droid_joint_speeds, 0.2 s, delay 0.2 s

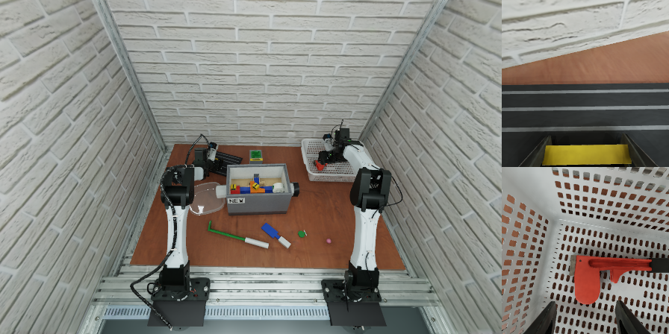R joints -4 138 122 -44 -8 -13, 587 -330 87, 50 9 -86, 18 -98 0, 56. L joints -1 142 94 16 16 10, 633 254 24, 81 -29 -51, -34 -94 0, 64. Camera -140 71 865, 65 -1 -76, 0 -100 2

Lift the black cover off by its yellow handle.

[0.00, 0.00, 0.00, 0.00, 0.00, 0.00, 0.41, 0.00, -0.01, -0.01, 0.01, 0.00, 0.00, 0.46]
